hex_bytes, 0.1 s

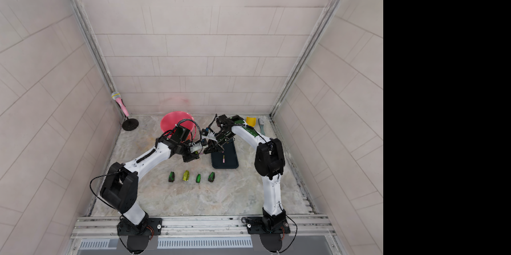R 82 743 454, -73 59 -34, 12 -38 -92, 6. L 29 744 442, 58 77 25, -24 -13 96, 45. Camera 892, 0 76 65, 100 0 0

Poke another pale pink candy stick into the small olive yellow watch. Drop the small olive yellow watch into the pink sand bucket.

7EC8188267ED80A7F0FFF7ED7E580A80F7FD813A09
